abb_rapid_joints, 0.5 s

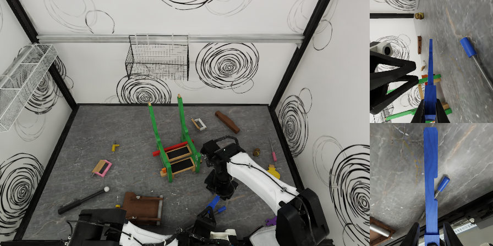R joints 30 82 61 -74 -4 68, 174 -186 117, -10 1 -99, -60 -80 5, 30. L joints -95 118 69 -2 -64 46, 120 -150 102, 87 -35 -34, -30 17 -94, 14. Camera -125 -53 897, 64 -1 -77, -1 -100 1
T_ROB_R: MoveAbsJ [30.4,81.5,60.8,-74.5,-3.8,67.5], vmax, fine, tool0;
T_ROB_R: g_MoveTo 29.6;
T_ROB_L: MoveAbsJ [-94.7,117.6,69.0,-2.1,-63.7,45.5], vmax, fine, tool0;
T_ROB_L: g_MoveTo 13.5;

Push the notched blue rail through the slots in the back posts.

T_ROB_R: MoveAbsJ [15.6,78.3,61.9,-74.4,-13.0,38.9], vmax, fine, tool0;
T_ROB_L: g_MoveTo 0.0;
